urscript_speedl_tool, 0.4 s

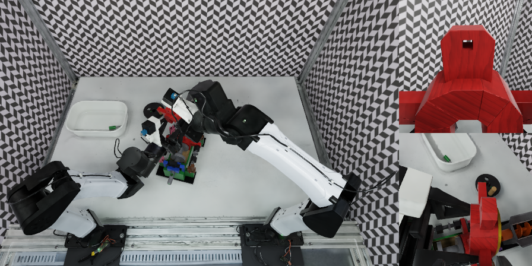R -48 558 387, -60 63 50, 48 -21 85, 36. L -77 642 427, 53 -19 83, 81 -17 -55, 64. Camera 880, 1 85 52, 100 -1 0

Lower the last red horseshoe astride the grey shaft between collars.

speedl(in_tool([0.001, -0.006, 0.000, 0.01, 0.01, -0.01]), a=5) # right
rq_move(168) # right
speedl(in_tool([0.001, 0.000, 0.001, 0.00, 0.00, 0.00]), a=5) # left
rq_move(199) # left
